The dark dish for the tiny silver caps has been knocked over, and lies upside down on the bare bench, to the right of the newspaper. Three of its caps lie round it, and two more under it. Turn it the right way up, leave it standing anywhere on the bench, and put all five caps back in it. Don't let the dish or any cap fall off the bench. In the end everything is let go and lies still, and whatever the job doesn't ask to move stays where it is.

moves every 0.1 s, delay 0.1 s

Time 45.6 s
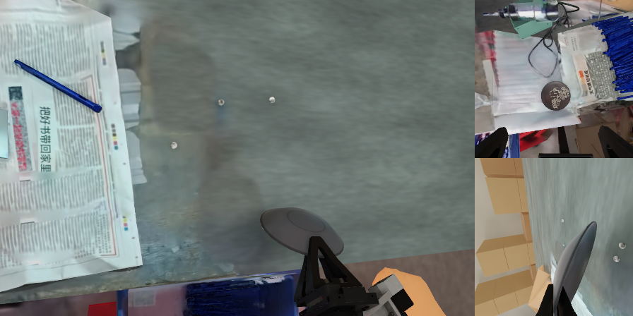C565 R590648248501538592498592462005 L386606248506589545599499489092

R499503500
R499503500
R500502500
R500502500
R500502500
R500502500
R500502500
R500502500
R500502500
R500502500499491479497
R500502500499482457497
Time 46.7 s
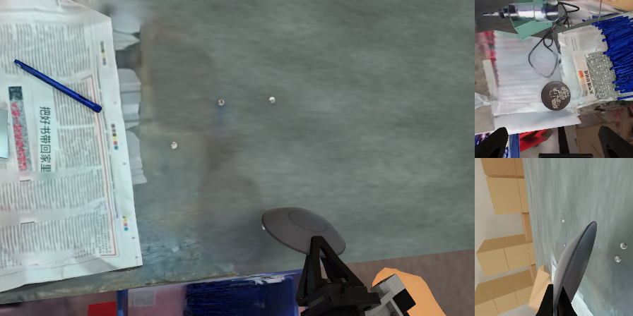C565 R590648248501539592501592461005 L386606248506589545599499489092

R500502500498474438497
R500502500498470428497
R500502500498468423497
R500502500498467420497
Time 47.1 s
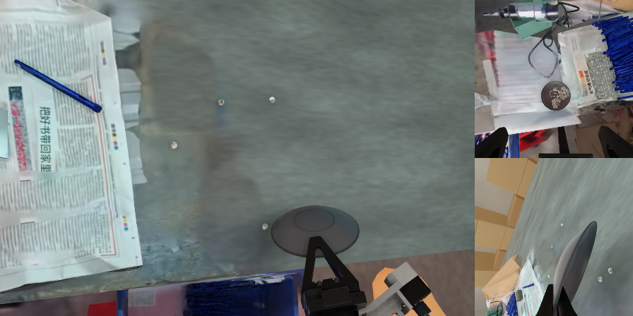C565 R589649248501539592562572469005 L386606248506589545599499489092

R500502500498467419497
R499502500498466418497
R499502500498466418497
R499502500498466418497
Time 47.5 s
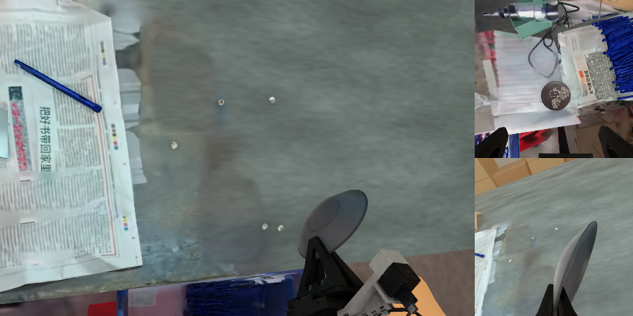C565 R590650248501539592600507496005 L386606248506589545599499489092

R499502500498466418497
R499502500498466419497
R497504502497475439497
R495507504496483459497
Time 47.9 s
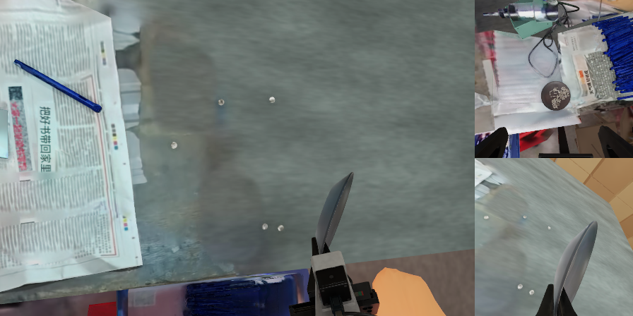C565 R590650248501539592575439525005 L386606248506589545599499489092

R491513509492490472497
R487518511489494476497
R484523513486496477497
R483526512484497477497
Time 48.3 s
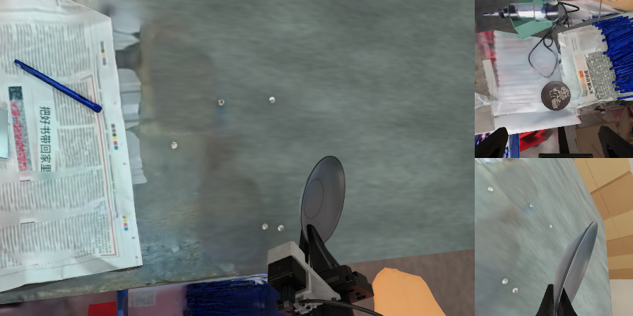C565 R588653252502545590556425536005 L386606248506589545599499489092

R485525511483498476497
R487523511483499475497
R488523510484500475497
R490523509484500475497
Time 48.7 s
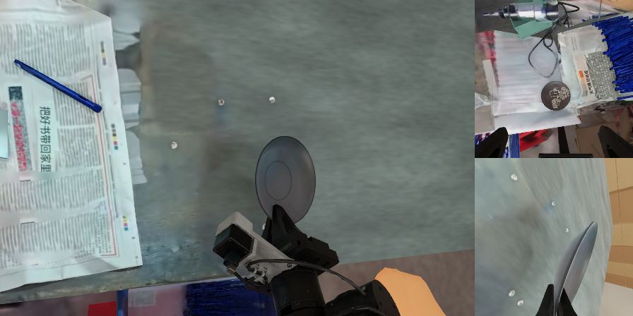C565 R580660258508557581537422551005 L386606248506589545599499489092

R495524506487501478497
R500526505489501481497
R504532500493502487497
R506539497495503492497
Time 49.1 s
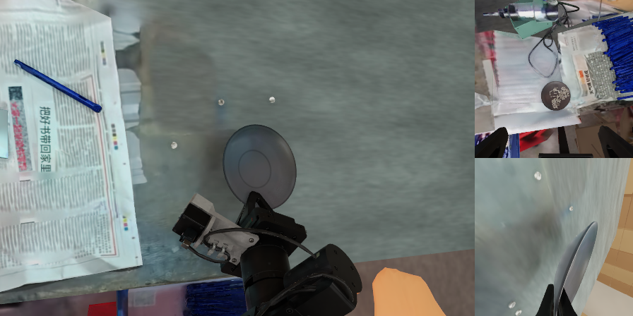C565 R576666263519564574519423562005 L386606248506589545599499489092

R505537494496503495497
R504529496498502496497
R503516498500501496497
R503512499501500497497
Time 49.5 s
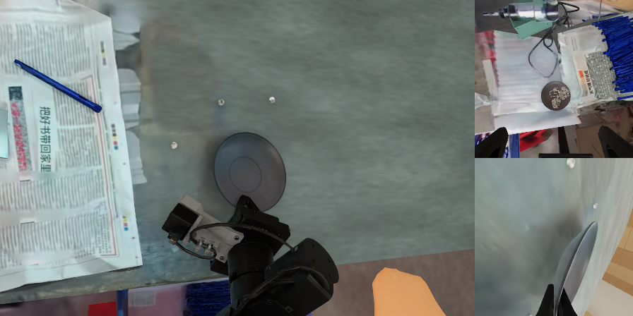C565 R577674261523566571518425564005 L386606248506589545599499489092

R501510499500500498514
R500510499500500499511
R500507499499500500520
R500506500499500500511
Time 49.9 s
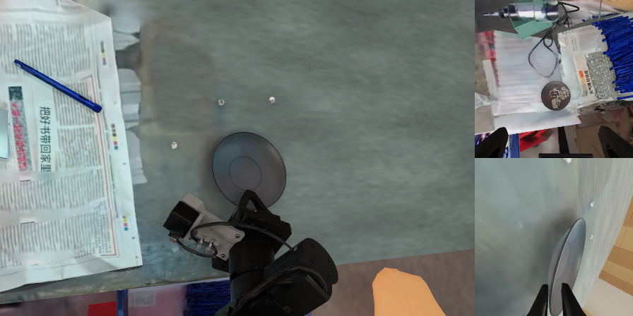C565 R578674262524565572517424563018 L386606248506589545599499489092

R498502496499500500506
R497498493
R495491485
R492483478
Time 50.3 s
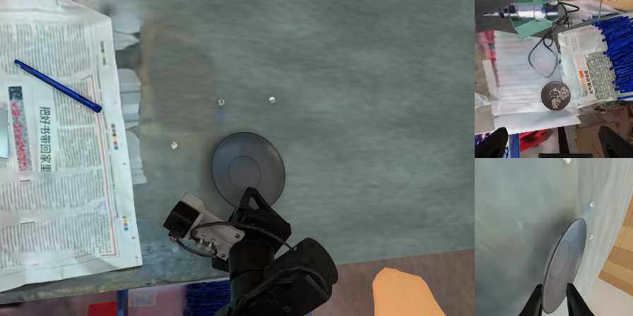C565 R577673262524565572516424563027 L386606248506589545599499489092

R493484478498502502500
R495491482498504504500
R496497485497510510500
R495500484496515514500
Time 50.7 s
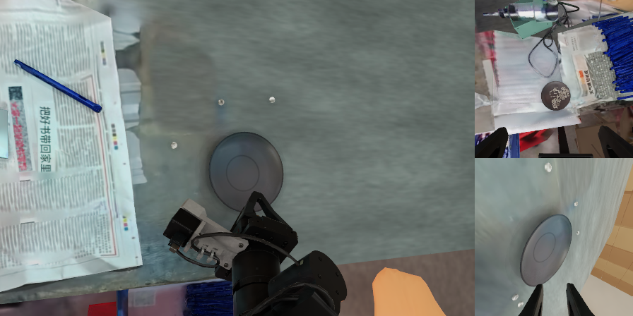C565 R576666259524564573516423562027 L386606248506589545599499489092

R495497487496520517500
R494494494497523518500
R491497502497524519500
R491501506497526520500
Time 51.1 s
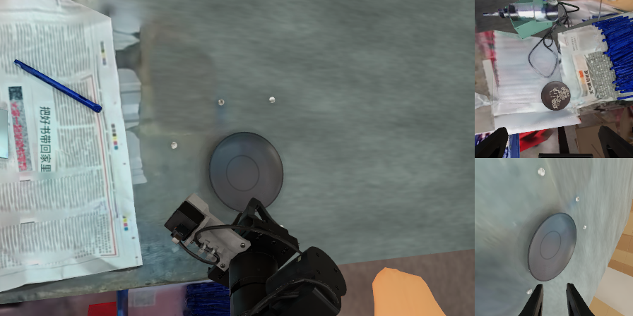C565 R573664259526569567537429559027 L386606248506589545599499489092

R491505505497527520500
R491509505497528520500
R491514504496528521500
R491518504495528521500
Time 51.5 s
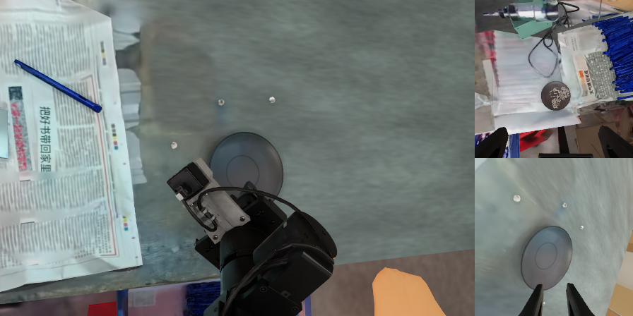C565 R568661264528573562560436548027 L386606248506589545599499489092

R491520504494528521500
R490519503494528521500
R490519503494528521500
R490519503494528521500
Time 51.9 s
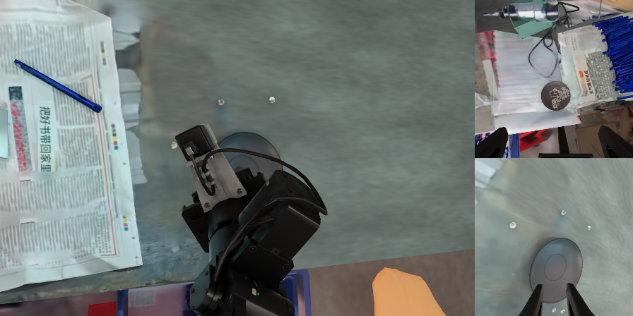C565 R564661269527579555579449534027 L386606248506589545599499489092

R490519503493528520500
R489520503493527520500
R488520502493527520500
R488520501493527520500
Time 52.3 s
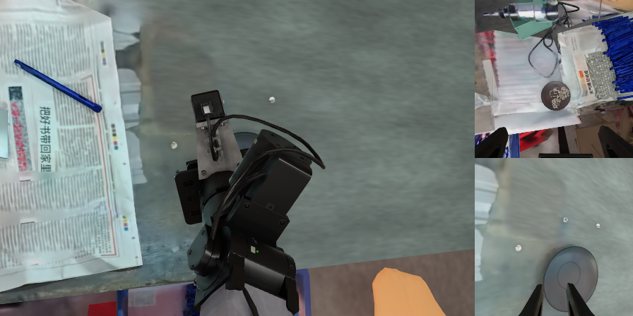C565 R560662274524584549592465516027 L386606248506589545599499489092

R488520501492527520500
R487520502492527520500
R486520502492527520500
R485520501492527520500
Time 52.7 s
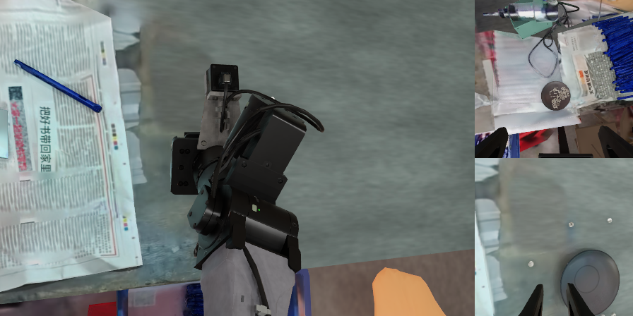C565 R557662279519589542598481494027 L386606248506589545599499489092

R486526500491524519500
R487531498490521517500
R489532495491516515500
R490531492491511512500
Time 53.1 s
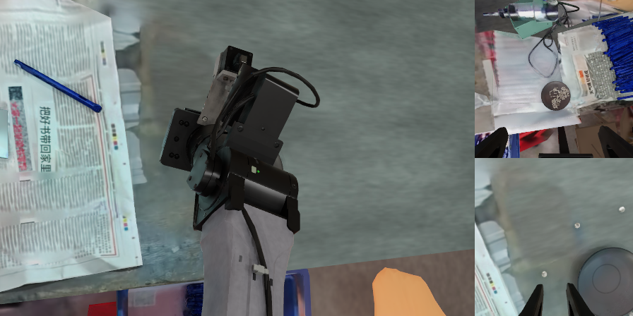C565 R554666282515592536597493476027 L386606248506589545599499489092

R492528491492507509500
R493525494493505507500
R494525494493504506500
R494525494493503506500
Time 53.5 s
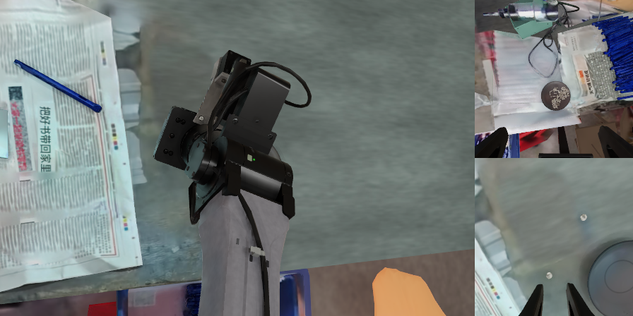C565 R553669282513594532596497471027 L386606248506589545599499489092

R494525494493502506500
R494524494493502506500
R494522494494502505500
R495519493494502505500
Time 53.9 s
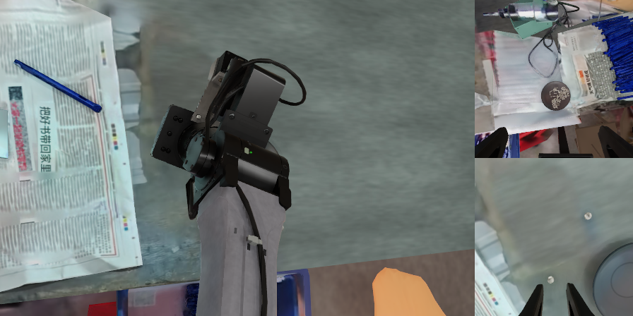C565 R553672282512595530595498470027 L386606248506589545599499489092

R495517493495501504500
R495517493495501504500
R495517493495501504500
R495517493495501504500
R495515493495501504500
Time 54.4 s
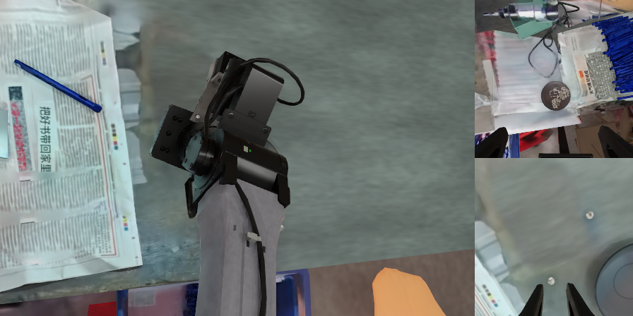C565 R553673282511595529595498469027 L386606248506589545599499489092

R496510495496501503500
R498503497
hold
R500498501
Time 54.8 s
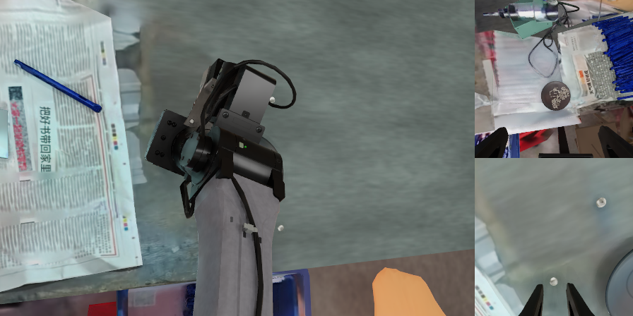C565 R552676280509596525595500468027 L386606248506589545599499489092

R501498501
hold
hold
hold
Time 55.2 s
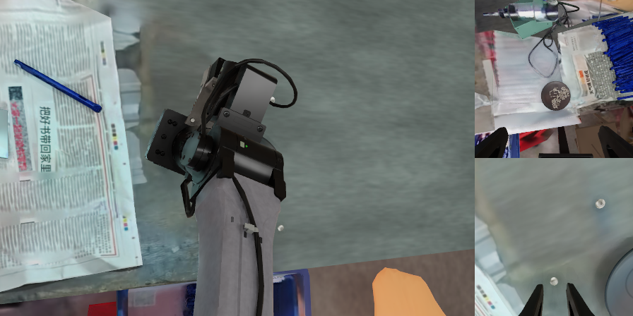C565 R552676280509596525595500468027 L386606248506589545599499489092

hold
R500503500
R500506500499499500500
R499509500
R499512500498499501500
R499513500
R500511501
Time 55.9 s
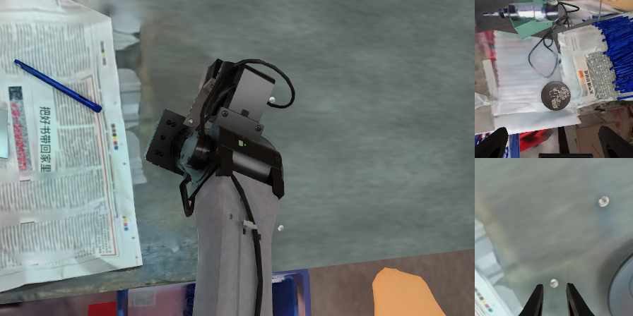C565 R551678280508597524595500468027 L386606248506589545599499489092

R500507501
R500504502
R500504502
R500504502
R500504502
R500504502
R500504502
R500504502
R500504502
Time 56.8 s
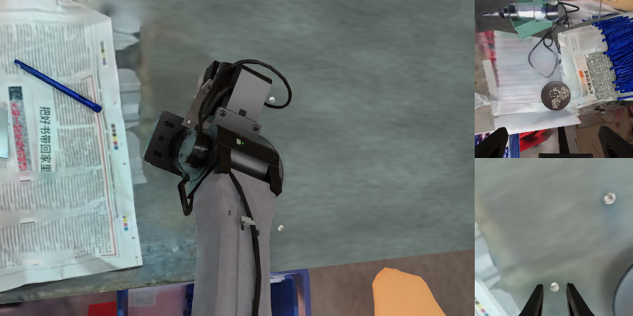C565 R551679280508597523595500468027 L386606248506589545599499489092

R500504500
R500504499
R500504498
R499504497
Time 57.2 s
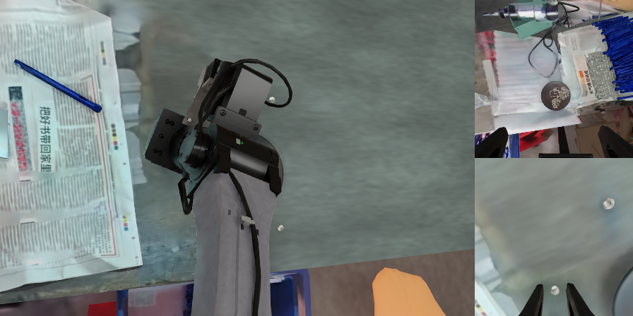C565 R552679281508597524595500468027 L386606248506589545599499489092

R499504497
R499504497
R499503497498500500474
R499502497498500500474
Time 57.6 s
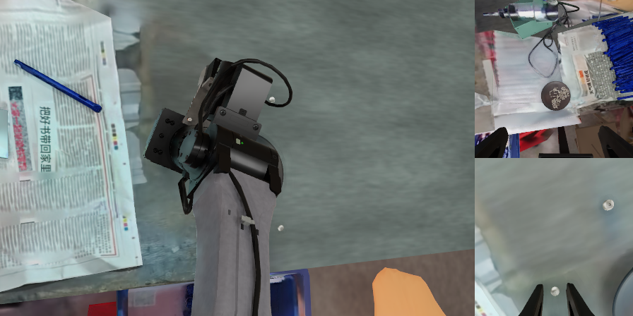C565 R552679281508597525595500468018 L386606248506589545599499489092

R498503496497500501491
R499503496497500500493
R499503496497500500493
R499502496497500500493
R499501496
R499501496
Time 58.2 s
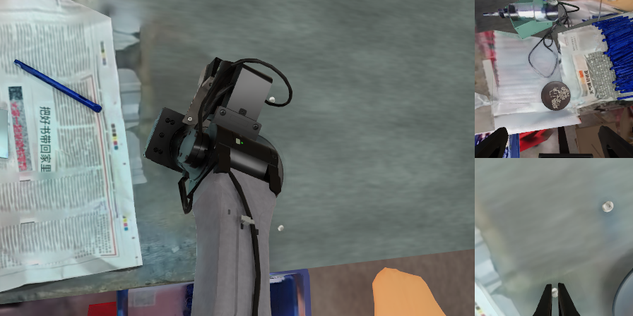C565 R552679282508597525595500469008 L386606248506589545599499489092

R499493498500500500493
R500485498502500499493
R500473498504500498493
R500462498507500497493
R500462498507500497493
R500463500507500497493
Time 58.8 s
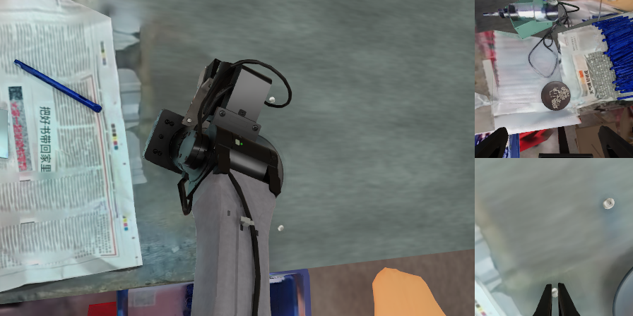C565 R551679279508597523595500469008 L386606248506589545599499489092

R502463504507500497493
R503465505507500497493
R503465504507500497493
R503465505507500497493
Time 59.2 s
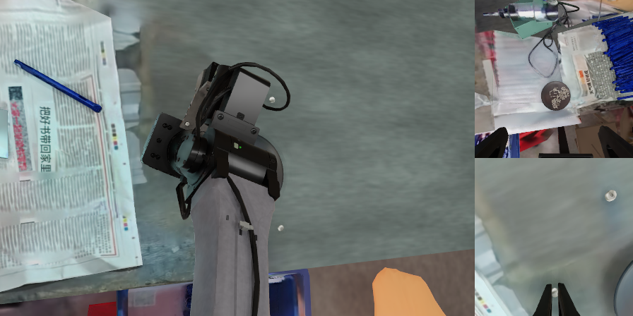C565 R551678279508597524595500469008 L386606248506589545599499489092

R503467504507500497493
R503474503505500498493
R502485502503500499493
R502497500
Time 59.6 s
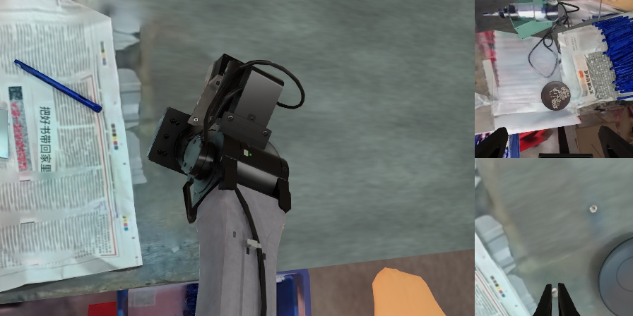C565 R551669281510595530595500469008 L386606248506589545599499489092

R501502500
R502502500
R502502500
R502502500
R502502500
R502502500
R501501500
R501501501
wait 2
R507501498
R512501496500501500493
R524502491
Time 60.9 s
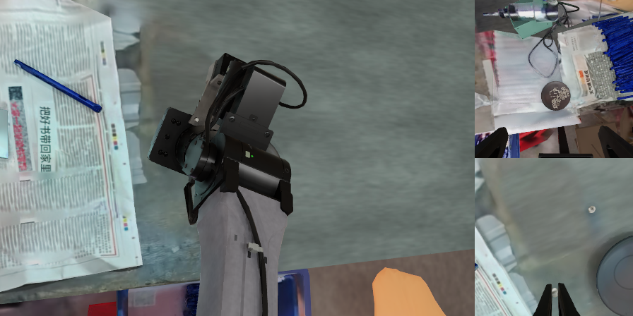C565 R552669280510595530595500470008 L386606248506589545599499489092

R536502486500502500493
R532502487
R532505487500501501493
R530509488
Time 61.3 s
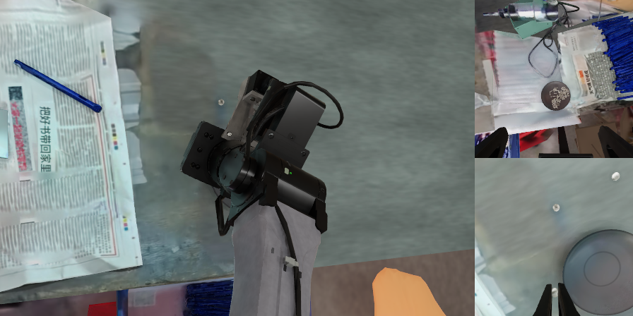C565 R564669276512595529594499465008 L386606248506589545599499489092

R523509492500499501493
R522516493498499502493
R521523495497499502493
R516525498497499503493
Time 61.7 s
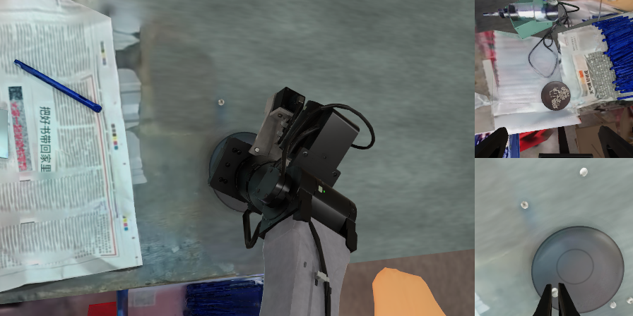C565 R571670273512595528594499465008 L386606248506589545599499489092

R512522498497499503493
R507513501
R503507503
R500504503500499501519
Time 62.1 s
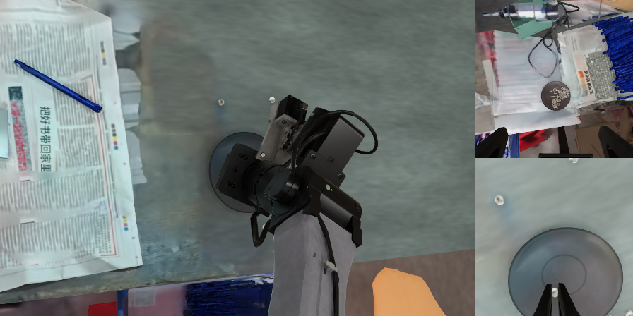C565 R575675272511596526594499465008 L386606248506589545599499489092

R500505502500500502519
R500499502501500501515
R500493502503500501500
R499479504506500499500
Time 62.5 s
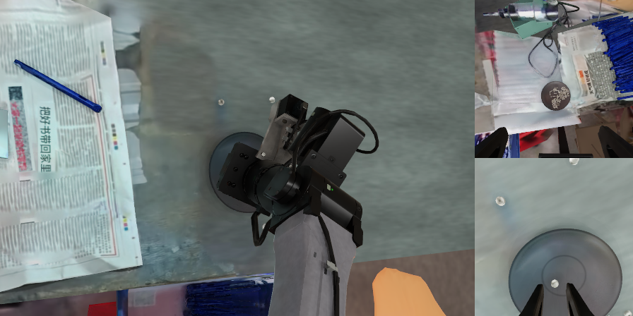C565 R575675272511596526594499465026 L386606248506589545599499489092

R499466507509501498500
R496461520511501497500
R493461533513502496500
R494473530510502498500
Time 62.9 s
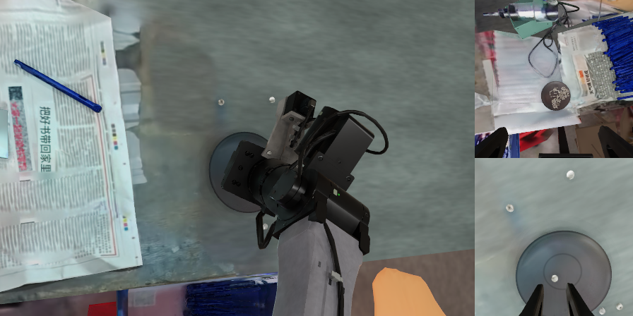C565 R575670273513595530594499465026 L386606248506589545599499489092

R489481539509502498500
R489490545508503498500
R488498549507504499500
R488518546504504500500
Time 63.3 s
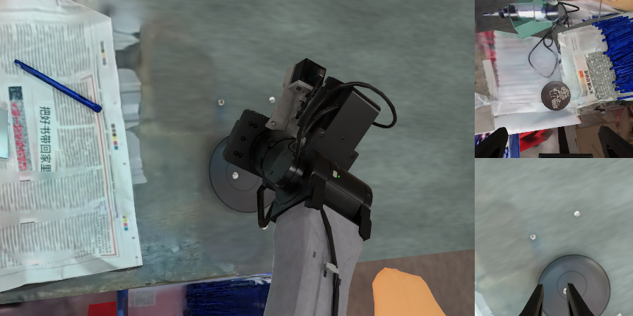C565 R572661287515590541594500466026 L386606248506589545599499489092

R489529537500505501500
R494528527499505500500
R498526518499505500500
R500523510498505500500
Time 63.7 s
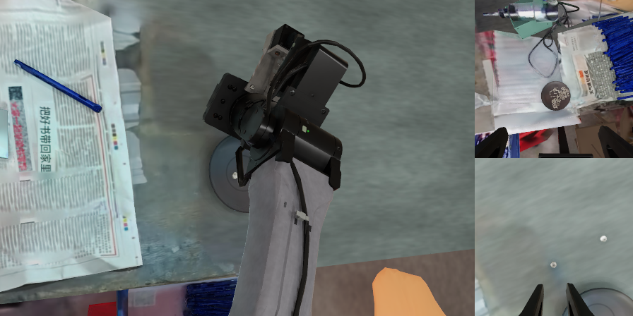C565 R568668295514590540594501465026 L386606248506589545599499489092

R501522508498504500500
R501522508498504499500
R500520506498503499500
R500517506498503499500
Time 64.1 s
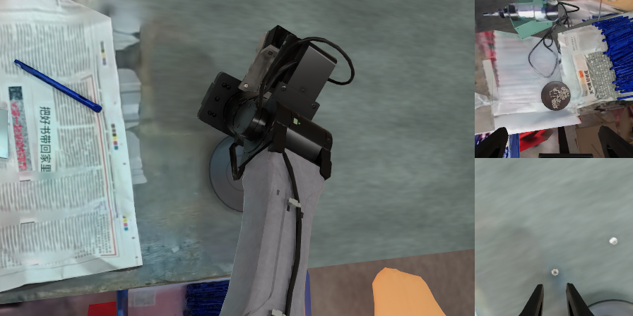C565 R568674296513592538593502464026 L386606248506589545599499489092

R500514507499503499500
R500514506499503499500
R499516505498503499500
R499517505498502499500
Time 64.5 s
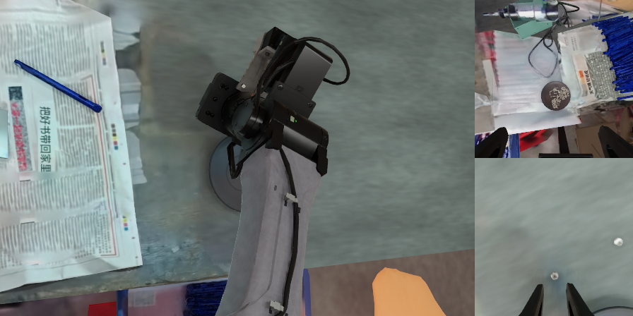C565 R569675296513592537593502463026 L386606248506589545599499489092

R499517505498502499500
R499514505
R499510505
R499508505
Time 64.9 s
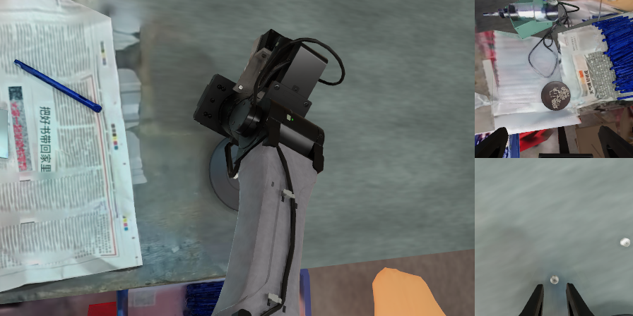C565 R569678296512593536593502463026 L386606248506589545599499489092

R499508505
R499508505
R499508504
R500506502
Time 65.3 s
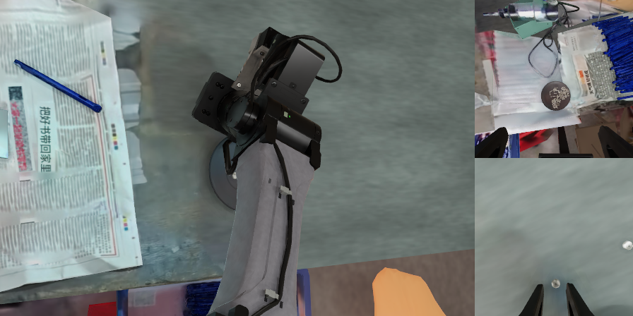C565 R568679297514593535593501463026 L386606248506589545599499489092

R501504501
R501504500
R501504500
R501504500
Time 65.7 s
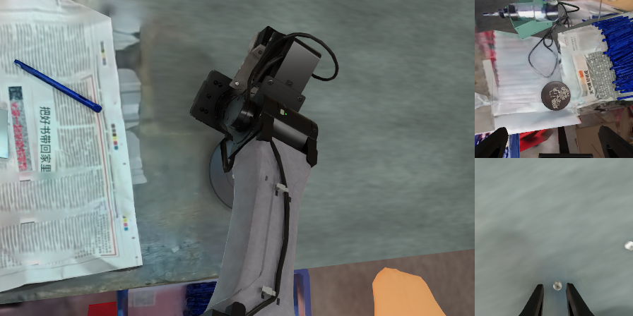C565 R568679297514593535592500462026 L386606248506589545599499489092

R500504500
R500503500
R500503499
R500504498
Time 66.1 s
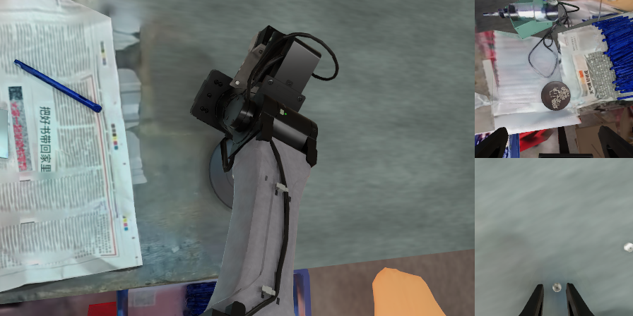C565 R569679298515592536592500462026 L386606248506589545599499489092

R499504498
R499504498
R499503498
R499504498
R499503498499500501474
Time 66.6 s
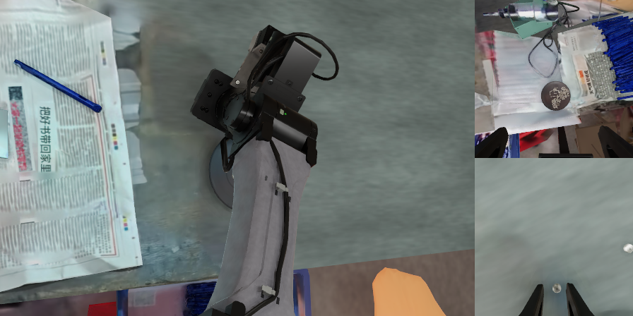C565 R569679298515592536592500462026 L386606248506589545599499489092

R499502498499500501474
R500503496499500500491
R500503496498500500493
R500503496498500500493
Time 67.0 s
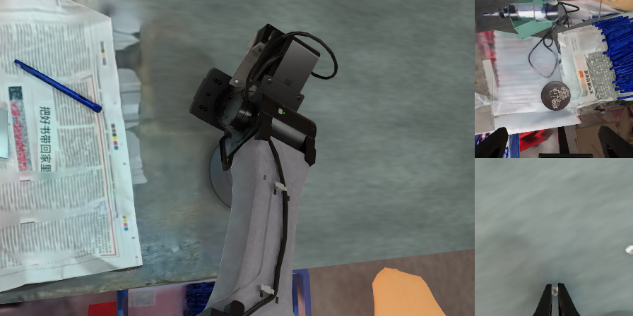C565 R568679298515592537592500462008 L386606248506589545599499489092

R500502496498500501493
R500502496
R500501496
R502493497500501500493
R503486497502501499493
R503474497503501498493
R503462497505501498493
R503463497505501498493
R503463497505501498493
R503463499505501498493
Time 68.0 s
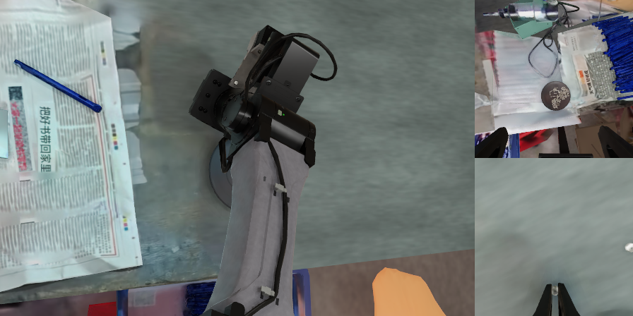C565 R568679297515592536592500462008 L386606248506589545599499489092

R503463500506501498493
R503463501506501498493
R503463501506501498493
R504464503506500498493
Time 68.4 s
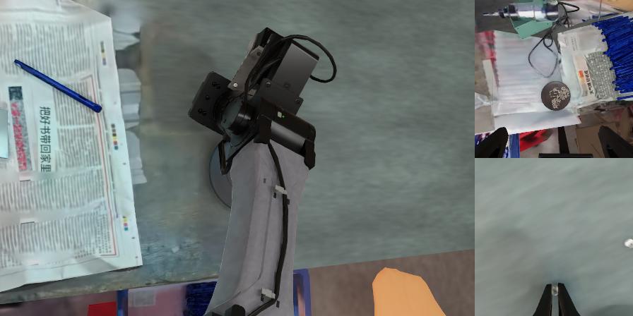C565 R568678297515592536592500462008 L386606248506589545599499489092

R504467504506500498493
R503476504505500498493
R501488503
R501498502
